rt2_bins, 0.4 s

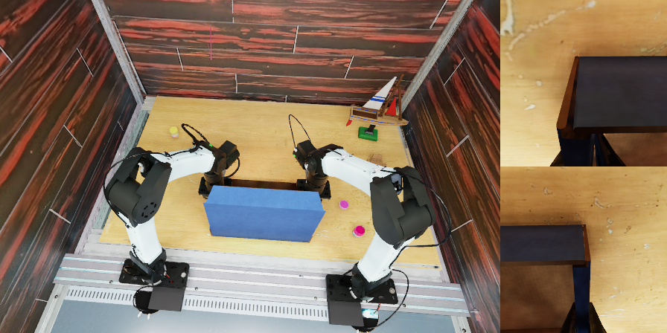R 256 -162 55, -5 -2 -100, 1 -100 2, 9. L 253 149 32, -5 -1 -100, 0 -100 1, 17. Camera -159 16 883, 55 3 -84, 7 -100 1

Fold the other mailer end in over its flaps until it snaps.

0 129 128 129 128 126 128 255 127 130 129 128 129 128 255
